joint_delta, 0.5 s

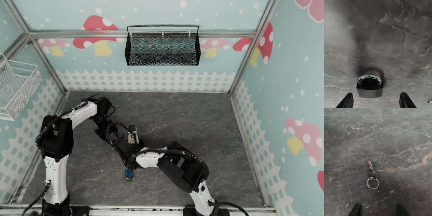R joints 57 116 66 -2 39 37, 341 32 54, 79 6 -61, 10 -99 3, 39. L joints -14 128 98 -71 18 -56, 363 167 32, -23 -25 -94, 71 -71 2, 50. Camera -104 -107 893, 62 0 -78, 1 -100 1

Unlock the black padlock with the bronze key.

R492507502526482487501 L503509504490512505501
